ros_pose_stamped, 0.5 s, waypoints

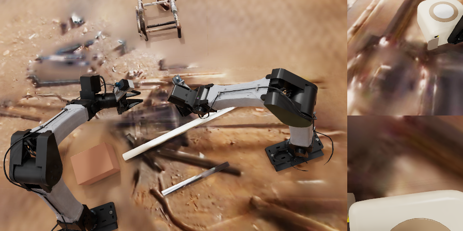R 316 -94 26, 48 4 -87, 22 -97 8, 69. L 376 90 84, 0 -89 -46, -100 0 0, 33. Camera -10 0 856, 32 -2 -95, -31 -95 -9
right_pose: {position: {x: 0.3158, y: -0.0938, z: 0.0264}, orientation: {x: 0.961, y: 0.116, z: 0.251, w: 0.010}}
right_gripper: {position: 0.0692}
left_pose: {position: {x: 0.3758, y: 0.0899, z: 0.0842}, orientation: {x: 0.605, y: -0.603, z: 0.366, w: 0.368}}
left_gripper: {position: 0.0326}

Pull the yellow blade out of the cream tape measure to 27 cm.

right_pose: {position: {x: 0.3339, y: -0.0811, z: 0.0288}, orientation: {x: 0.952, y: -0.069, z: 0.297, w: 0.026}}
right_gripper: {position: 0.0557}
left_pose: {position: {x: 0.3873, y: 0.0267, z: 0.0690}, orientation: {x: 0.608, y: -0.601, z: 0.377, w: 0.356}}
left_gripper: {position: 0.0322}
